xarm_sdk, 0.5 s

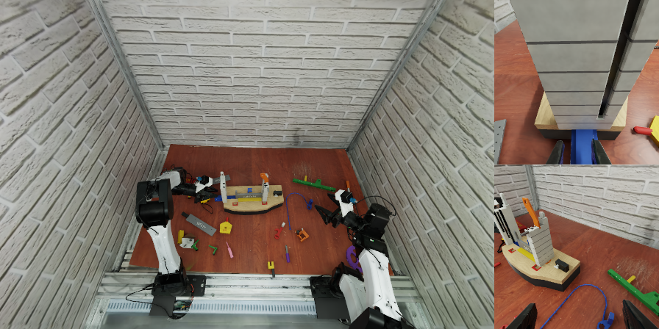R 265 -257 212, 75 62 -21, 64 -77 2, 76. L 368 200 88, 7 -92 -37, -100 -7 -1, 24. Camera -107 56 915, 62 -1 -79, 1 -100 2
right.set_servo_cartesian([265.1, -257.2, 211.7, 174.9, -77.7, 44.7])
right.set_gripper_position(697)
left.set_servo_cartesian([368.1, 199.6, 87.8, -177.9, -68.1, -87.8])
left.set_gripper_position(224)

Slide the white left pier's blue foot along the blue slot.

right.set_servo_cartesian([265.1, -257.2, 211.8, 174.4, -77.7, 45.1])
right.set_gripper_position(693)
left.set_servo_cartesian([363.0, 189.3, 77.1, -179.9, -70.3, -87.6])
left.set_gripper_position(0)
